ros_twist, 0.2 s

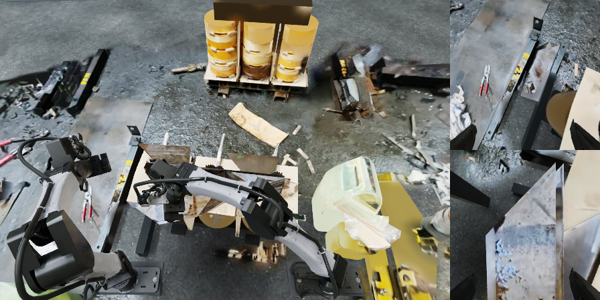R 226 203 40, -5 40 -91, 98 20 3, 91. L 344 465 135, 60 20 -77, 31 -95 0, 91. Camera -100 -19 889, 56 3 -83, 1 -100 -3

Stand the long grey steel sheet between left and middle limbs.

right_twist: {linear: {x: -0.007, y: 0.003, z: -0.017}, angular: {x: 0.01, y: 0.03, z: 0.03}}
right_gripper: {position: 0.092}
left_twist: {linear: {x: 0.000, y: 0.000, z: 0.000}, angular: {x: 0.00, y: 0.00, z: 0.00}}
left_gripper: {position: 0.092}
